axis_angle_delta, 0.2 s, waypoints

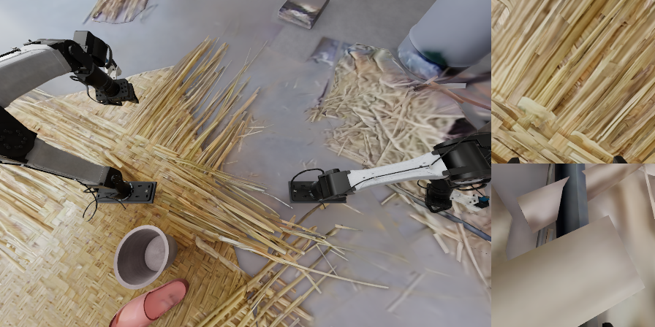R -50 -879 21, -49 -40 -78, -80 56 22, 32. L 328 363 222, 24 6 -97, 20 -98 -1, 59. Camera -128 -91 746, 36 0 -93, 0 -100 0

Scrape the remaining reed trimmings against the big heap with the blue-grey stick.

right position: 2.7 2.1 -2.5; rotation: 0.96 -0.27 -0.02 4.6; gripper: 0.0
left position: 0.0 0.0 0.0; rotation: -0.89 -0.45 -0.04 0.1; gripper: 6.0
